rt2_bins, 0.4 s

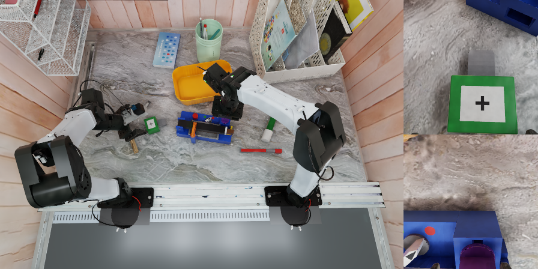R 287 -62 75, 3 3 -100, -19 -98 -3, 44. L 271 253 49, 23 -63 -74, -94 -33 -1, 75. Camera -18 20 808, 30 1 -95, -1 -100 -1

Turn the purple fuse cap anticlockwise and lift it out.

0 128 128 128 128 129 129 178 128 128 128 128 128 128 44
